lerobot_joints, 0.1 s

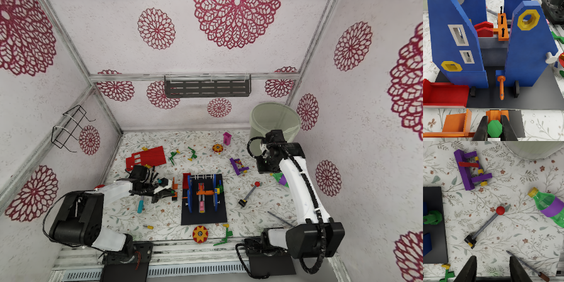R joints 0 76 79 -77 0 1, 270 -303 233, 31 -1 -95, 0 -100 1, 36. L joints -7 88 37 -22 58 73, 236 131 89, 4 -87 -50, -100 -3 -4, 11. Camera -116 -46 884, 65 -3 -76, -4 -100 0
{"right_j1.pos": -0.2, "right_j2.pos": 76.3, "right_j3.pos": 79.4, "right_j4.pos": -76.6, "right_j5.pos": -0.5, "right_j6.pos": 0.6, "right_grip.pos": 38, "left_j1.pos": -6.9, "left_j2.pos": 88.4, "left_j3.pos": 36.6, "left_j4.pos": -21.7, "left_j5.pos": 58.4, "left_j6.pos": 72.6, "left_grip.pos": 12}

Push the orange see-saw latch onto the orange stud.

{"right_j1.pos": -0.2, "right_j2.pos": 76.3, "right_j3.pos": 79.4, "right_j4.pos": -76.6, "right_j5.pos": -0.5, "right_j6.pos": 0.6, "right_grip.pos": 38, "left_j1.pos": -9.1, "left_j2.pos": 88.5, "left_j3.pos": 34.9, "left_j4.pos": -19.5, "left_j5.pos": 58.8, "left_j6.pos": 71.0, "left_grip.pos": 0}
